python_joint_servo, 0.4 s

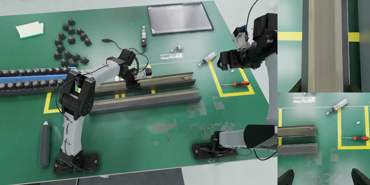R joints -12 77 97 -83 -6 -11, 275 -363 304, 46 1 -89, 0 -100 -1, 91. L joints -33 125 95 -40 22 51, 378 1 50, 6 -48 -88, -100 -4 -5, 57. Camera -125 35 837, 50 -3 -87, -9 -100 -2
right.servo_j([-0.216, 1.342, 1.686, -1.450, -0.103, -0.191])
right.gripper.move(0.091)
left.servo_j([-0.578, 2.185, 1.650, -0.692, 0.379, 0.896])
left.gripper.move(0.057)

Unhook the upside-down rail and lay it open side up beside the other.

right.servo_j([-0.220, 1.340, 1.709, -1.483, -0.100, -0.197])
right.gripper.move(0.092)
left.servo_j([-0.584, 2.197, 1.612, -0.687, 0.415, 0.883])
left.gripper.move(0.017)
